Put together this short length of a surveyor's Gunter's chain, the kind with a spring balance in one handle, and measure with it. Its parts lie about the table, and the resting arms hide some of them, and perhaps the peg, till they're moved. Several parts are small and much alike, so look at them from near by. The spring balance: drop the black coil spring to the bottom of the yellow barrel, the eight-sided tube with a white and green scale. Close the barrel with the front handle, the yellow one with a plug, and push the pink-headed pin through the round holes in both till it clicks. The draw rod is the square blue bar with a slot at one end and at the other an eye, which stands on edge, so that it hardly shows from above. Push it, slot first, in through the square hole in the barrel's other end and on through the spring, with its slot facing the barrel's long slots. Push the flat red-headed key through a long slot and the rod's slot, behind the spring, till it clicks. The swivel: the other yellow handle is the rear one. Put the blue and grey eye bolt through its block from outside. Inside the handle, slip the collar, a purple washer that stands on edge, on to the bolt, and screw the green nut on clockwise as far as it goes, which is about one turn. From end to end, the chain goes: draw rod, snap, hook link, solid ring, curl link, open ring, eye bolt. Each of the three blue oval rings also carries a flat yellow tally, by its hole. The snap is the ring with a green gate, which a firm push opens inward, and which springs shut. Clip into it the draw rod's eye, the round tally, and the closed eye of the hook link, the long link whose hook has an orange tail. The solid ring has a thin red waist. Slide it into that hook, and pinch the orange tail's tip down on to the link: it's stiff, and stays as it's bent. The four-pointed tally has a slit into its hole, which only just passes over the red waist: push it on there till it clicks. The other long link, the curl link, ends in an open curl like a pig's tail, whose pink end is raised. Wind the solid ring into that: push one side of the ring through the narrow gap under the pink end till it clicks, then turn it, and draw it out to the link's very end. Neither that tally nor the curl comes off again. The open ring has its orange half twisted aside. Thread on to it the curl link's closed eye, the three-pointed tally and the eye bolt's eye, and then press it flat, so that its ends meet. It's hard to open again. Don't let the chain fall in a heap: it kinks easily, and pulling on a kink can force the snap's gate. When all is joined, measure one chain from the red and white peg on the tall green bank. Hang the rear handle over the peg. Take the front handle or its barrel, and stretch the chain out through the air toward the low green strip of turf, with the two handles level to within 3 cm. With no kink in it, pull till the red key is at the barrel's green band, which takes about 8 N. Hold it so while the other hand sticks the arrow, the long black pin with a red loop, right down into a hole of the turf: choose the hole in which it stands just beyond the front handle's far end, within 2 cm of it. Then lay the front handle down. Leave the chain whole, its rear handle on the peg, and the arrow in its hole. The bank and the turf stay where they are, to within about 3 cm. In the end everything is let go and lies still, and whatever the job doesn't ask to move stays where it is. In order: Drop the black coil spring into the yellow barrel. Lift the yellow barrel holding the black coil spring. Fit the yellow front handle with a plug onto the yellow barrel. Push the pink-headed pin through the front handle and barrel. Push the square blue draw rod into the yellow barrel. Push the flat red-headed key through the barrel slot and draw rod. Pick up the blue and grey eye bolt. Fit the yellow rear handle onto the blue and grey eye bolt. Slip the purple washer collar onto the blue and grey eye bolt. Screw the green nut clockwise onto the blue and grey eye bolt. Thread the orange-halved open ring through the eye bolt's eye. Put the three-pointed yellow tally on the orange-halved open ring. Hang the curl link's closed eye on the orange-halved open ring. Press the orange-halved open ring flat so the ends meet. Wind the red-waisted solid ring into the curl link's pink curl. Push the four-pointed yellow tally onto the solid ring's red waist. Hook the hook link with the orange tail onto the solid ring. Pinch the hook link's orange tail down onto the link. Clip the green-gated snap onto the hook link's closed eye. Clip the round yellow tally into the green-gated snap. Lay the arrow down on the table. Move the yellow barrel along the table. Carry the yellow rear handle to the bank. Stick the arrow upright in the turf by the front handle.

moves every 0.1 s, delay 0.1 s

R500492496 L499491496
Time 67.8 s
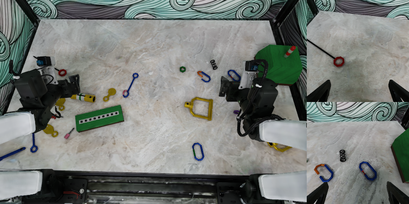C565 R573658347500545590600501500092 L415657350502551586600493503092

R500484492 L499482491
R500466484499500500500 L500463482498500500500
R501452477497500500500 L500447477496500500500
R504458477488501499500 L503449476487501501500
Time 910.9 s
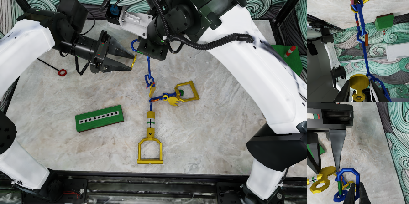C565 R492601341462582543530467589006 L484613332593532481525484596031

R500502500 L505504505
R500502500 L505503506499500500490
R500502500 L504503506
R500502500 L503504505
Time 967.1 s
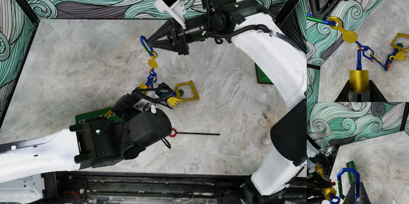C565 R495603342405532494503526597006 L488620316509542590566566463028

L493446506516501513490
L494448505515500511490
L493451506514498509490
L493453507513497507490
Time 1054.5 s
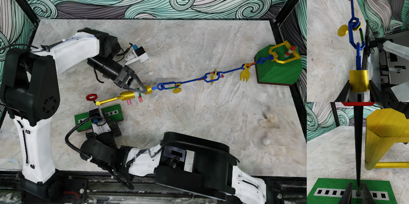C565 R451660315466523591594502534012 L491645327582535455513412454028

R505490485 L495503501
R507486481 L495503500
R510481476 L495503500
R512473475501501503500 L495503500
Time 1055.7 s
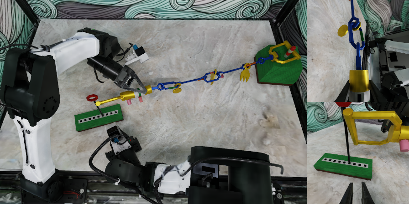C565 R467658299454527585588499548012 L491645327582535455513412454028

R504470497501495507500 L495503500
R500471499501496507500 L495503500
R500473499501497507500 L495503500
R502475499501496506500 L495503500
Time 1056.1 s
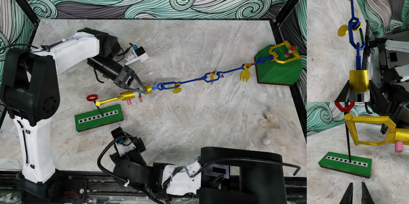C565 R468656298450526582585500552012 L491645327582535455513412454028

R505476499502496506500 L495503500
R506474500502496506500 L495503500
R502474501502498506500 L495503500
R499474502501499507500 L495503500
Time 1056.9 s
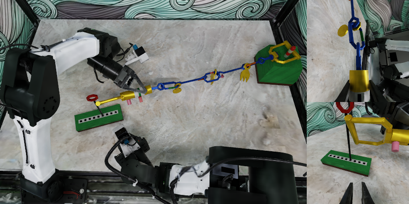C565 R471656297446527580583500556012 L491645327582535455513412454028

R498477502502500506500 L495503500
R498478502501500506500 L495503500
R499478502501500506500 L495503500
R499479502501501506500 L495503500
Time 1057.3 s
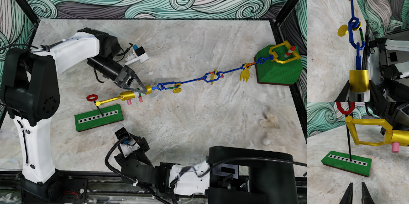C565 R471655297446526580583500556012 L491645327582535455513412454028

R499478502501501506500 L495503500
R499478502501501505500 L495503500
R499478502501501506500 L495503500
R499478502501501506500 L495503500
R499478502501501505500 L495503500
R499478502501501505500 L495503501
R499478502501501505500 L495503501
R499479502501501505500 L495503500
R500500500500500500500 L495503500
R500500500 L495503500
R500502500 L495503500
L495503500
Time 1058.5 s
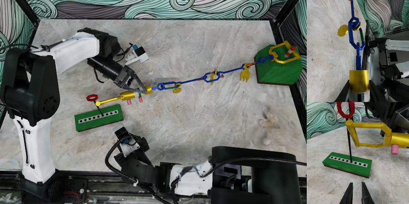C565 R470654297445525580583501556012 L491645327582535455513412454028

L495503500
L502503502502500501490
L509502503503501500490
L514507506506501501490
L520511508509502502490
L518517513515502503490
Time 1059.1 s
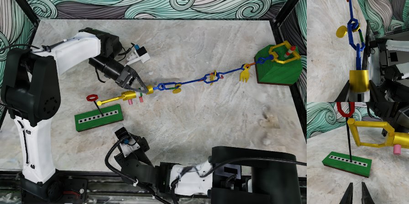C565 R471654297446526580583501556012 L493646327581538455514413453028

L515519519520503504490
L511519523524503503490
L510518525526504503490
L510515526528504502490
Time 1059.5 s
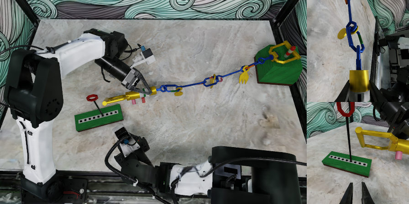C565 R471654297446526580583500556012 L495652331577550459519422441028

L510513526529505501490
L509510527531505500490
L509508526532506499490
L509506526533506499490
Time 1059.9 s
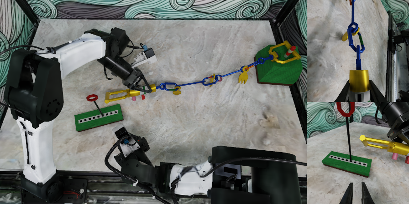C565 R471654297446526580583500556012 L494657336572561468521436426028

L510504526534506498490
L510504526534506498490
L511504526535506498490
L511503527534505498490
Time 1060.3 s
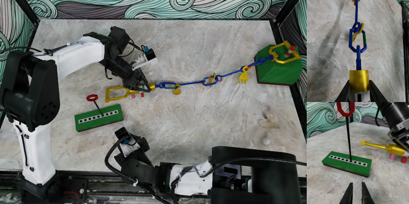C565 R471654297446526580583500556012 L493661339569569479519455413028

L512502527533505497490
L513501526531504497490
L513500526530504497490
L513498525528503496490
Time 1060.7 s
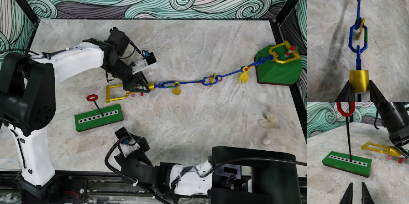C565 R471654297446526580583500556012 L493665341567573489517470406028

L514496524527503496490
L514494523526503496490
L514493523525503496490
L514492522524503496490
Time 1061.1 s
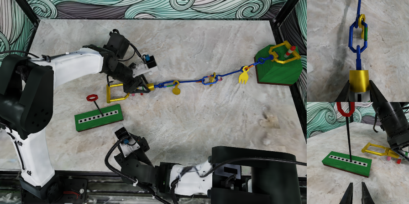C565 R471654297446526580583500556012 L493666343566575496516480403028

L514492521522503495490
L514490520520502495490
L514488520518502495490
L514486520517502495490
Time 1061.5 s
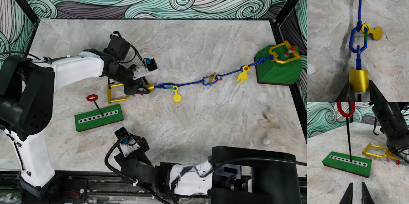C565 R471654297446526580583501556012 L493668343566575500516486402028

L514485519516502495490
L513485518516502494490
L513485518515502494490
L513485518515502494490
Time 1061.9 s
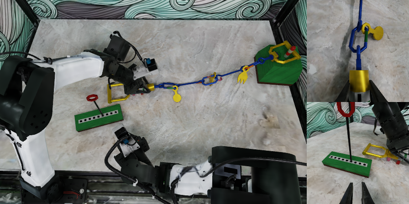C565 R471654297446526580583501556012 L493668344566575500515487402028

L514485517515502495490
L514485517515502495490
L514485517515502494490
L513485518515502494490
L514485517515502494490
L514485517515502494490
L514485517514502494490
L500500500500500500490
hold
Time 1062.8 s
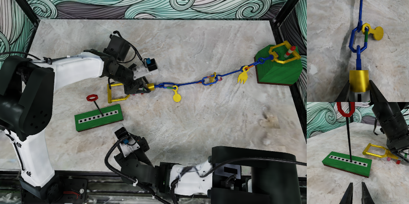C565 R471654297446526580583501556012 L493668343566575500516486402028

L503499501
L505498505504501498490
L506497507505501498490
L506497508506500498490
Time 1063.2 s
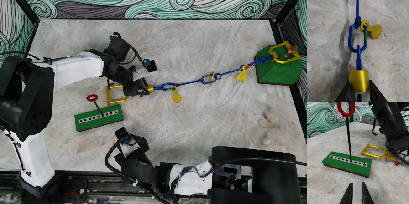C565 R471654297446526580583501556012 L492669341565576497515483403028

L506497509506500498490
L506497510506500498490
L506497510507500498490
L508494511509501497490
L511490513511501497490
L512489515513501496490
L513489516514501495490
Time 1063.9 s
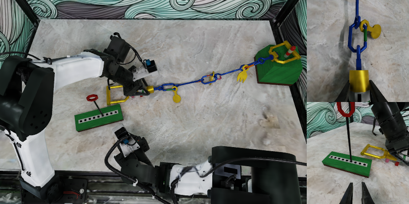C565 R471654297446526580583501556012 L493668341565576496515483403028

L513489518515500495490
L514490519517500495490
L515491520517501494490
L516490521518501494490
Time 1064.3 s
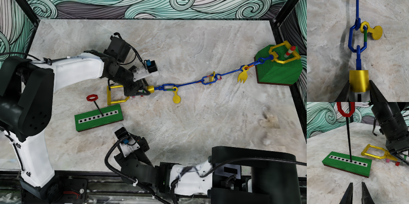C565 R471654297446526580583501556012 L493668342566575499515486402028

L516491522517501494490
L516492521517500494490
L516493521517500494490
L516494520517501494490
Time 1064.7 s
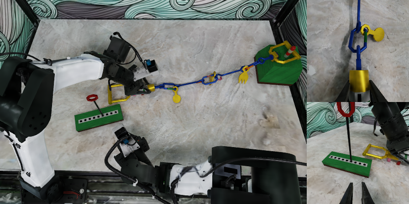C565 R471654297446526580583501556012 L494668343567574502515490402028

L516494520516501494490
L515495519516501495490
L515495518515501495490
L514496517514501496490
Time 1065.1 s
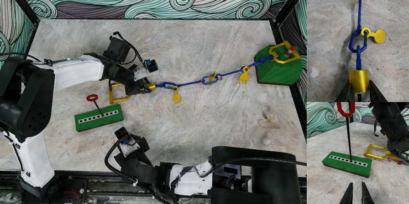C565 R471654297446526580583501556012 L494668344568573504515492401028

L514496516514501496490
L513496516513501496490
L513496516513501496490
L513496516513501496490
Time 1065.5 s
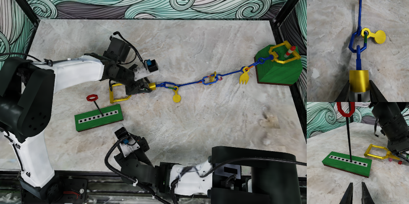C565 R471654297446526580583501556012 L494668344568573505515493401028

L513496516513501496490
L513496516513501496490
L513496516513501496490
L513496516513501496490
L512496515512501496490
L510496514511500496490
L508496513510500497490
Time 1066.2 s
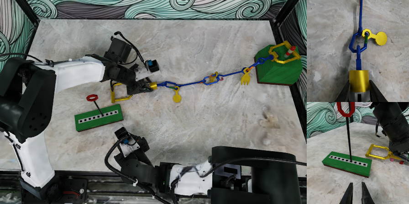C565 R471654297446526580583501556012 L496668345569572507514496401028

L507496512509500497490
L506496512508500497490
L506496511507500497490
L506496511507500497490
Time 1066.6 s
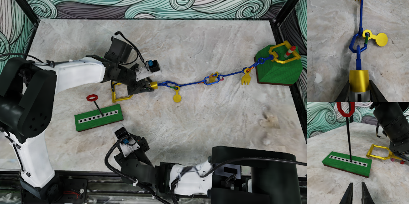C565 R471654297446526580583501556012 L496668346569572508514497401028

L506496511507500497490
L506496511507500497490
L506496511507500497490
L506496511507500497490
L506496511507500498490
L505496510506500498490
L504497508504500498490
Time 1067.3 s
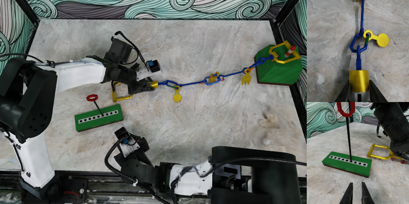C565 R471654297446526580583501556012 L497668347569571510515500401028

L504497507504500497490
L504496506503501497490
L504497506503501497490
L504497505502501498490
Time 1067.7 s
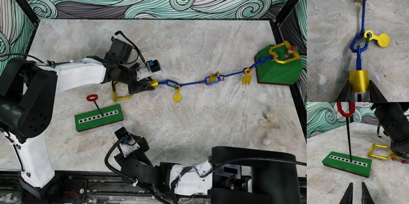C565 R471654297446526580583501556012 L497668347569571511515501401028

L504497505502501498490
L503497505502501498490
L504497505502501498490
L504497505502501498490
L503497505502501498490
L504497505502501498490
L504497505502501498490
L504497505502501498520
L504498505502501498520
L504498505502501498518
L503499504
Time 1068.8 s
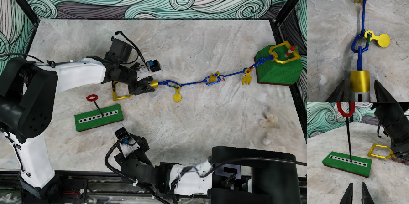C565 R471654297446526580583501556012 L497668347570571512515502401046

L503494503
L502488503
L502480502
L502472501
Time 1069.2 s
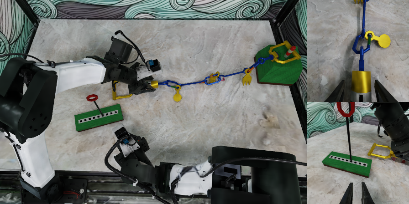C565 R471654297446526580583501556012 L497667348569571512514502401046

L502462502
L502453502502500498500
L504450505502500498500
L504452506
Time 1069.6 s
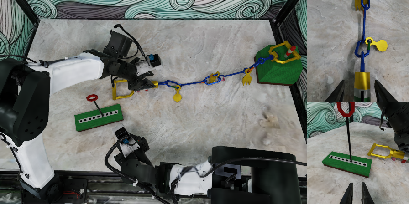C565 R471654297446526580583501556012 L498656349570570513515504401046

L504458507
L504464505
L503469504
L503473505
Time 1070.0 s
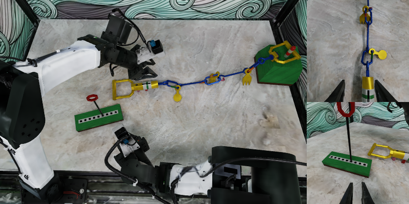C565 R471654297446526580583501556012 L499647353571569514515505401046

L503477505
L503482505
L501493502496501500500
L500503499495501501500
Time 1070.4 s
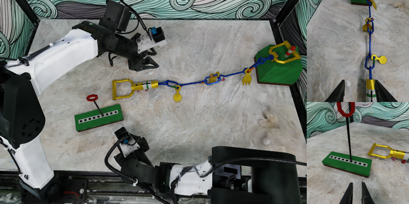C565 R471654297446526580583501556012 L501637355571568515515507401046

L499509497495501501500
L500508498496501500500
L501505500
L501504500
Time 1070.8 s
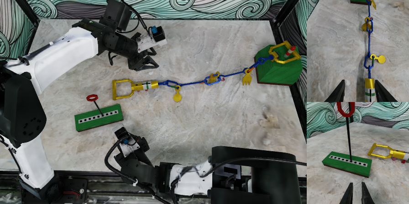C565 R471654297446526580583501556012 L500639355570570514515505401046

L501504500
L501504500
L501504500
L501504500
L501504500
L502502499
hold
L502497500
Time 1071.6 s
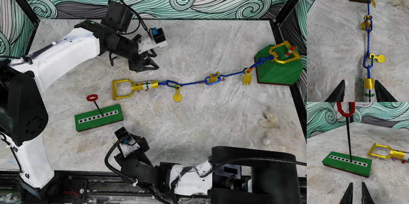C565 R471654297446526580583501556012 L501641354570570512514503401046

L501496500
L501497500
L501497500
L501497500
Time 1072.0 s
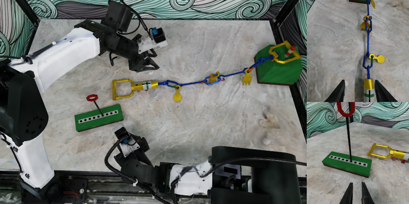C565 R471654297446526580583501556012 L501640354571570512514503401046

L500497500
L501497500
L501497500
L501497500
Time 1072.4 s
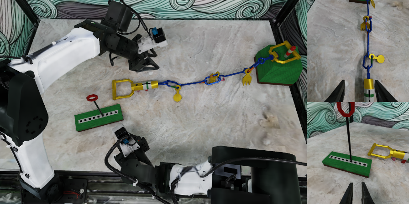C565 R471654297446526580583501556012 L501640354571570512514503401046

L501497500
L501497500
L501497500
L500498500
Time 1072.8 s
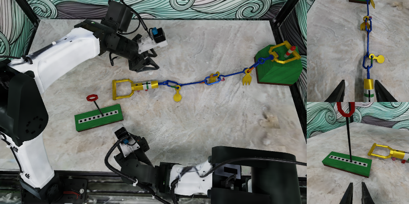C565 R471654297446526580583501556012 L501640354571570512514503401046

L500498501
L500498500
L501498500
done
